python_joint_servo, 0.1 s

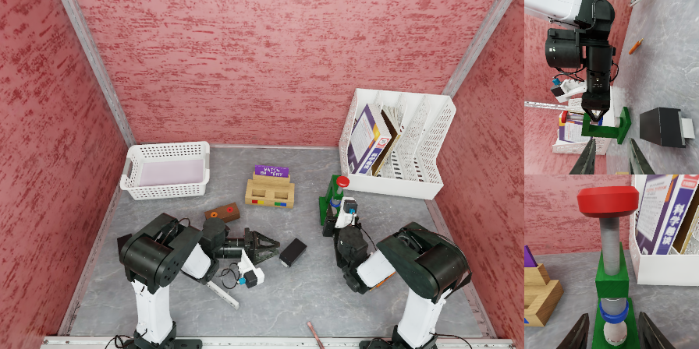R joints 31 107 23 76 32 8, 389 -184 104, 99 -4 -11, -5 -100 -3, 50. L joints -27 109 26 74 60 86, 251 18 104, 6 -99 -9, -22 7 -97, 30. Camera -128 71 884, 64 -2 -77, 0 -100 2
right.servo_j([0.536, 1.870, 0.399, 1.319, 0.563, 0.138])
right.gripper.move(0.050)
left.servo_j([-0.469, 1.907, 0.449, 1.296, 1.044, 1.496])
left.gripper.move(0.030)

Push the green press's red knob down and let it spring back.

right.servo_j([0.565, 1.698, 0.292, 1.225, 0.608, 0.196])
left.gripper.move(0.031)
